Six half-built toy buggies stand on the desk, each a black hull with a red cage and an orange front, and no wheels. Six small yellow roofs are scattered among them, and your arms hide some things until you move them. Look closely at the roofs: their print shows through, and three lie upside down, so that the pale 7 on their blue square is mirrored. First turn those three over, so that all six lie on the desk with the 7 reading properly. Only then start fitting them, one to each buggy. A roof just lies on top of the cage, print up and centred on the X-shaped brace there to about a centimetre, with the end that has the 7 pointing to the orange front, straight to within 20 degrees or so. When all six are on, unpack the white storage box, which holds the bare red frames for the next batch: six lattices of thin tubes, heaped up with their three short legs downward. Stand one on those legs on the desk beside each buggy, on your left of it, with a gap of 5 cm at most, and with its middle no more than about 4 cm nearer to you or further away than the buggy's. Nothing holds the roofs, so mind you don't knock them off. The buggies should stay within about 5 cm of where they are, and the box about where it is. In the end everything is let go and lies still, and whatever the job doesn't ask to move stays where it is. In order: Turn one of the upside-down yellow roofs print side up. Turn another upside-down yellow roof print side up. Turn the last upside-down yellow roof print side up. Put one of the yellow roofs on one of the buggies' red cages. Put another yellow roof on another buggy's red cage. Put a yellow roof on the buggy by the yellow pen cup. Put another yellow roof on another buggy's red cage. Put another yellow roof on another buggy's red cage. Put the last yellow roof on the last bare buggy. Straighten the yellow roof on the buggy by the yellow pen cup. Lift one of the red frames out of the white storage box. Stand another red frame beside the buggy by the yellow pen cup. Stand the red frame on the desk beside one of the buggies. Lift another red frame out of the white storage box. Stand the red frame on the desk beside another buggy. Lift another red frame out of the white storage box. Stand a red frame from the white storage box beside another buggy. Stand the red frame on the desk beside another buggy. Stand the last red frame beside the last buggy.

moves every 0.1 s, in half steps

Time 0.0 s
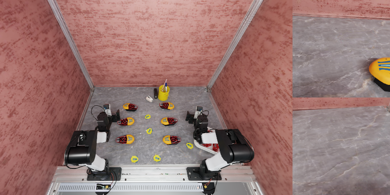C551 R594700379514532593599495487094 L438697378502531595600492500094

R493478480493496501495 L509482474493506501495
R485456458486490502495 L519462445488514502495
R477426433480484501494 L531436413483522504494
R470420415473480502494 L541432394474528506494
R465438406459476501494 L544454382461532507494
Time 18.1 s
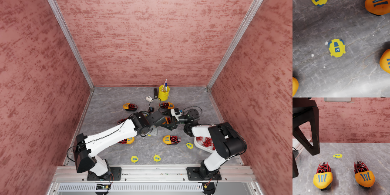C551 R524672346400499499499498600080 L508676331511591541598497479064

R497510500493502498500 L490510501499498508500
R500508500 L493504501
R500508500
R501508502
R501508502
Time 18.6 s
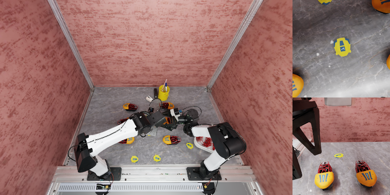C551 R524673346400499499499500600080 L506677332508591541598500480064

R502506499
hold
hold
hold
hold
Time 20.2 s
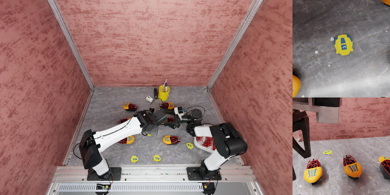C551 R531674352401500510510501599080 L507683334504594534599502483064

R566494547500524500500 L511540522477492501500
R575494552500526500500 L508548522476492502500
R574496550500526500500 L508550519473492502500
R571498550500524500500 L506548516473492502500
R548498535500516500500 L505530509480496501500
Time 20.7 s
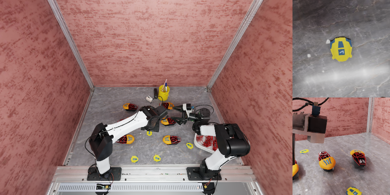C551 R544673361404500527527500596080 L509691339501597522599501489064

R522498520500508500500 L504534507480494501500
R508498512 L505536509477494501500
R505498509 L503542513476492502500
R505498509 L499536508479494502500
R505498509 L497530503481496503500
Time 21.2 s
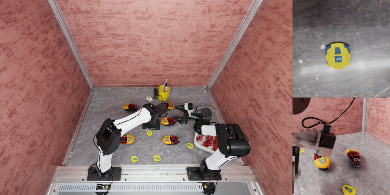C551 R547673362405500530530500595080 L511699343501599511600500494064

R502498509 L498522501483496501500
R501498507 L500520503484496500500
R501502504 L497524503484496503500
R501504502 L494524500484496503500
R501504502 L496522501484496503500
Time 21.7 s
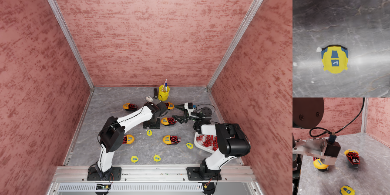C551 R547673363405499530530500595080 L512702344501600505600499496064

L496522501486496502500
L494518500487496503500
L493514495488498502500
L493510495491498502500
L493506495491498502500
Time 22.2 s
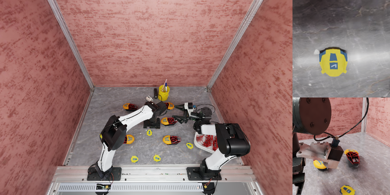C551 R547673363405500530530500595080 L512704345501600502600499497064

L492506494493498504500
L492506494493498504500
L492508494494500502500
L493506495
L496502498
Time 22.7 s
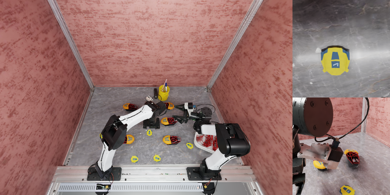C551 R547673363405500530530500595080 L511704345501600500600499498064

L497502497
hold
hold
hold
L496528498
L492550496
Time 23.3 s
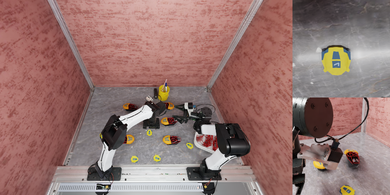C551 R547673363405500530530500595080 L510706344500600499600500498064

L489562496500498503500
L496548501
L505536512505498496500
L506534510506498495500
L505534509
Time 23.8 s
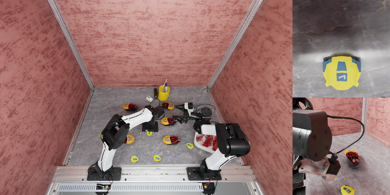C551 R547673363405500530530500595080 L509714343499600498600501498064

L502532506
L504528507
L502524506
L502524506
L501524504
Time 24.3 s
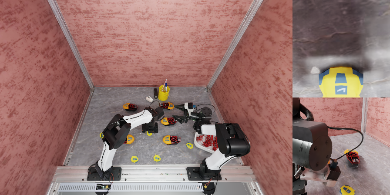C551 R547673363405500530530500595080 L509718343500600498600500498064

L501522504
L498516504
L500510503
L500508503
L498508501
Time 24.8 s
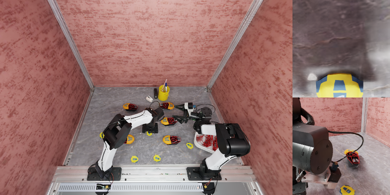C551 R547673363405500530530500595080 L509720343500600499600500498064

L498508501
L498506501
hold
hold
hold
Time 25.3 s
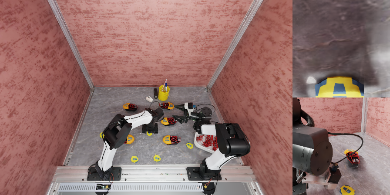C551 R547673363405500530530500595080 L510721343500600499600500498064

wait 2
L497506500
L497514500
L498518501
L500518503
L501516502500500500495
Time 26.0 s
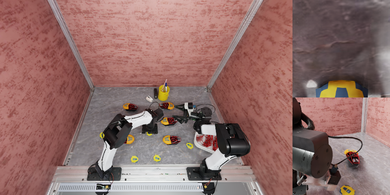C551 R547673363405500530530500595080 L509722343500600499600500498064

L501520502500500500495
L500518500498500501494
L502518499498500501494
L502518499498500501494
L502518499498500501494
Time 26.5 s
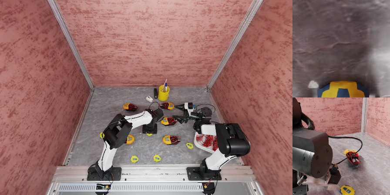C551 R547673363405500530530500595080 L509722343499600499600501498054

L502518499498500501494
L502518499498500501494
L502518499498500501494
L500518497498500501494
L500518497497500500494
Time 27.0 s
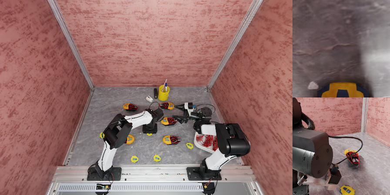C551 R547673363405500530530500595080 L509722344499600500600501498045

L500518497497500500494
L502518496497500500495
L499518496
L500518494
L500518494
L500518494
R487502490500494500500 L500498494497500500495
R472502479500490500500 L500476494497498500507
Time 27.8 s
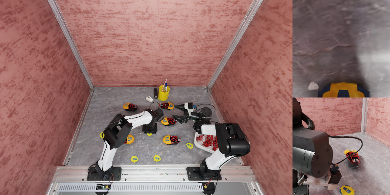C551 R547673363405500530530500595080 L509722344499600500600501498040

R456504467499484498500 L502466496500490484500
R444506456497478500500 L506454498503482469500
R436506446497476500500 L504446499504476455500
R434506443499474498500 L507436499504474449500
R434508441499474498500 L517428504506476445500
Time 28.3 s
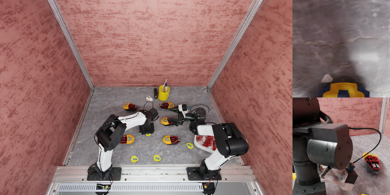C551 R536674356401500516516501599080 L506721342515599499598486511040

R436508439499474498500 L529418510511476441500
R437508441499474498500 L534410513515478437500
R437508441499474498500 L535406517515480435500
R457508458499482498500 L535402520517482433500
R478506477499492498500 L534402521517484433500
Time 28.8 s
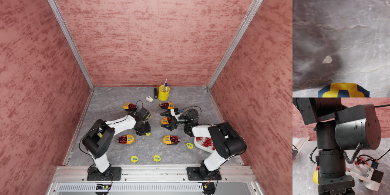C551 R525674347400501501501502600080 L506715342542590505587458526040

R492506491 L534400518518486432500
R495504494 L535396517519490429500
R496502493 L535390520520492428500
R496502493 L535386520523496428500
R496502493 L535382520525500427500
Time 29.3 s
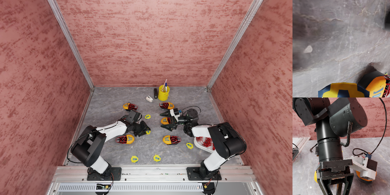C551 R524675346400501500500502600080 L507709342569572513565432533040

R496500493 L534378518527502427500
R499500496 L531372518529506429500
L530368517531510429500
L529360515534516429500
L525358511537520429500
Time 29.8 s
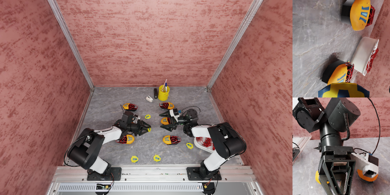C551 R524675346400501500500502600080 L508699344589543517537412530040

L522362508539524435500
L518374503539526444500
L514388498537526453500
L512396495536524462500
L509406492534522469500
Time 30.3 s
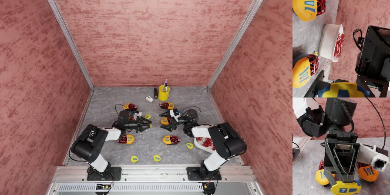C551 R524675345400501500500502600080 L510688345598518513515403519040

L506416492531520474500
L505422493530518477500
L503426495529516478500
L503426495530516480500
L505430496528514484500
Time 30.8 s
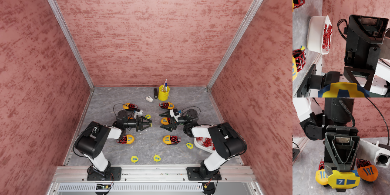C551 R524675345400501500500502600080 L511683344600506505506401512040

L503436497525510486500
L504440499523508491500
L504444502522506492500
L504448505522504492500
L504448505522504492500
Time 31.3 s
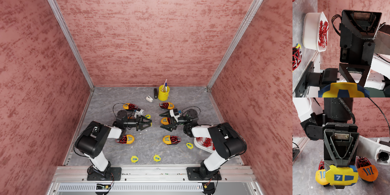C551 R524675345400501500500502600080 L511680344600504503504400509040

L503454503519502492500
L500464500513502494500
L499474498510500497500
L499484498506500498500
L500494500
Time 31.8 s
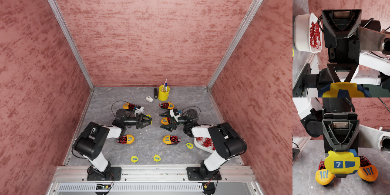C551 R524675345400501500500502600080 L511675344600501502501400501040

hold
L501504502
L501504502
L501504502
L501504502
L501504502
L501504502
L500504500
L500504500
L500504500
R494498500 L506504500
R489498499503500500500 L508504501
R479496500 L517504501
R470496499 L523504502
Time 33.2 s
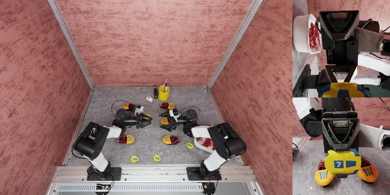C551 R522675345400501500500502600080 L512674344600500502500400500040

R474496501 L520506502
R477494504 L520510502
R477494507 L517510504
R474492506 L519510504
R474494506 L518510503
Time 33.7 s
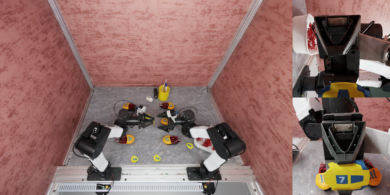C551 R519675344400501500500502600080 L515674344600500501500400500040

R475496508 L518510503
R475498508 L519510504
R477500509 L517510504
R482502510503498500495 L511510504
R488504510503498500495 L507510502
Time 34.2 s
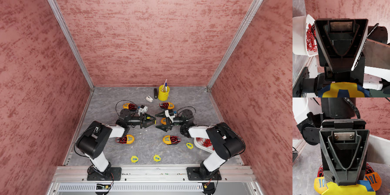C551 R516674344400501500500501600078 L517674344600500502500400500040

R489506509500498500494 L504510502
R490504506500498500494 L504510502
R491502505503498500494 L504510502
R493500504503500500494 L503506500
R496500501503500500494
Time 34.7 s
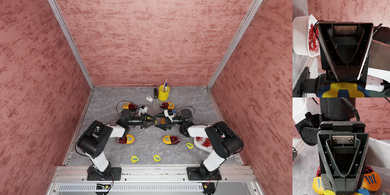C551 R515675345400501500500501600066 L518675345600501502501400502040

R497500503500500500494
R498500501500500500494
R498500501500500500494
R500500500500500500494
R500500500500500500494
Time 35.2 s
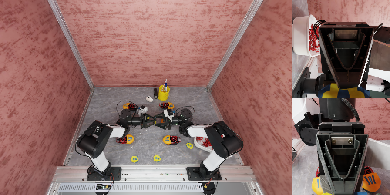C551 R515675345400501500500501600055 L518675345600501502501400502040

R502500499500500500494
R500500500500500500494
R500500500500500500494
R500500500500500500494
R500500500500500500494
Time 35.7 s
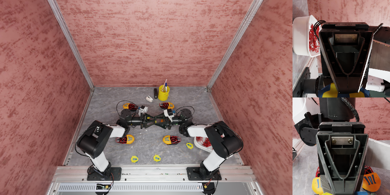C551 R515675345400501500500501600047 L518675345600501502501400502040

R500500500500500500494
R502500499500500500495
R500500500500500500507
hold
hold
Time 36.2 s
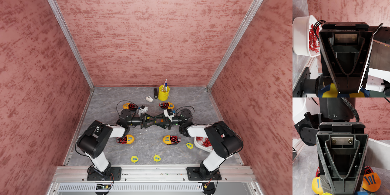C551 R515675345400501500500501600047 L518675345600501502501400502040

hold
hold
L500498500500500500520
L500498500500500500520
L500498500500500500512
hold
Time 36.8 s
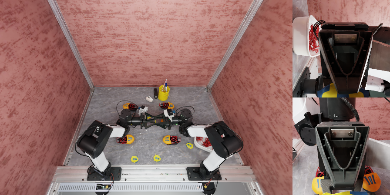C551 R515675345400501500500501600047 L518675345600501502501400502059

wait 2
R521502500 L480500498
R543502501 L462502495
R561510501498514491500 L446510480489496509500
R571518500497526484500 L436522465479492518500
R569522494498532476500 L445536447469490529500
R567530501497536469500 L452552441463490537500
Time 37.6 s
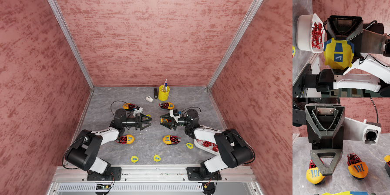C551 R525674346401506512512497599047 L510672340600507506506400505059

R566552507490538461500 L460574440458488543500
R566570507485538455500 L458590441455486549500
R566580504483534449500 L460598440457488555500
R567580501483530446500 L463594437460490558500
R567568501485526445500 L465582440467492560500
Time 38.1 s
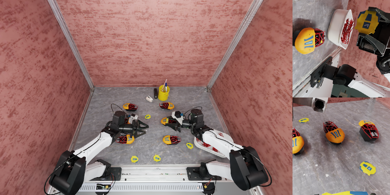C551 R536682349411532533533494594047 L504681331594534510531408523059

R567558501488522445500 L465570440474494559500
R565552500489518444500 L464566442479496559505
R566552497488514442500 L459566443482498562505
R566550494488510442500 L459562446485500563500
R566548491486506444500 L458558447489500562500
